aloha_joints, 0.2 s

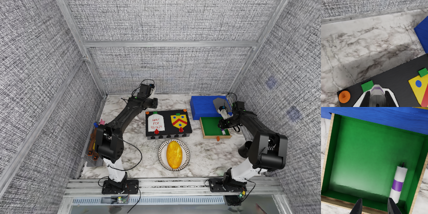R joints -12 94 64 -43 -11 -23, 342 -346 102, 34 12 -93, 23 -97 -4, 33. L joints -20 104 90 -34 6 -8, 457 113 214, 60 -34 -72, -32 -93 17, 18. Camera -133 81 889, 63 -1 -77, -1 -100 0
[-0.354, 1.818, 1.574, -0.590, 0.106, -0.139, 0.20, -0.210, 1.641, 1.111, -0.752, -0.195, -0.405, 0.35]

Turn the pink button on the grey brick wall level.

[-0.286, 1.785, 1.540, -0.667, -0.005, 0.000, 0.00, -0.305, 1.721, 1.082, -0.725, -0.091, -0.306, 0.36]
